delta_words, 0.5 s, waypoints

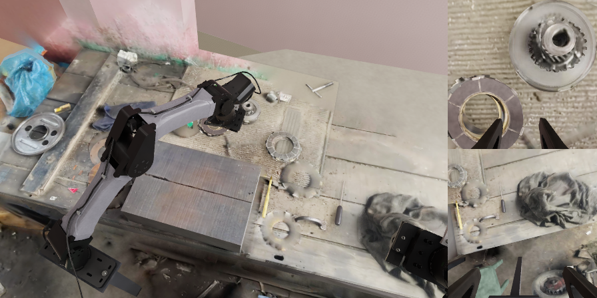R 338 538 126, 21 88 43, 89 2 -46, 92. L 17 815 602, 11 91 39, 94 3 -33, 42. Camera 861, 0 85 52, 100 0 0

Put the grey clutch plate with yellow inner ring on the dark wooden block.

R right 0 L left 2 down 16 near 1 tipnear 1 tipleft 1 open 1
